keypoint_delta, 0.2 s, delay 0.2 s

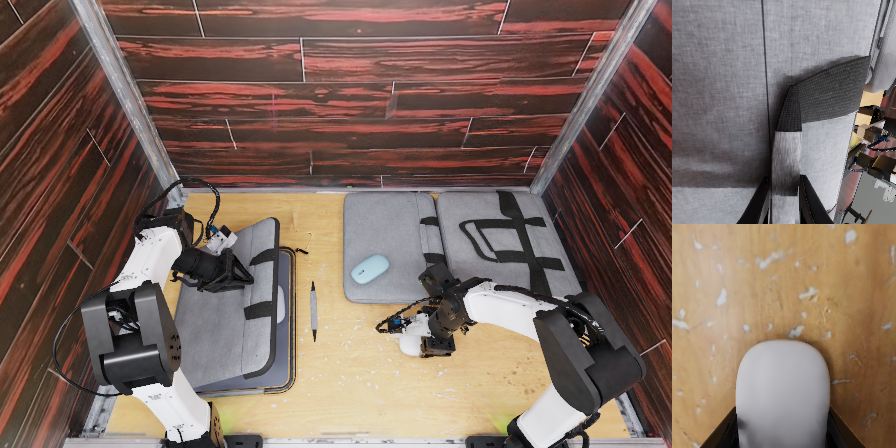R 200 886 353, -24 97 -1, 1 1 100, 57. L -212 754 444, 64 76 10, 76 -65 4, 18. Camera 905, -1 78 63, 100 1 0

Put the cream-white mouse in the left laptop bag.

R472470498456486516495500487 L500500500486512499514488501
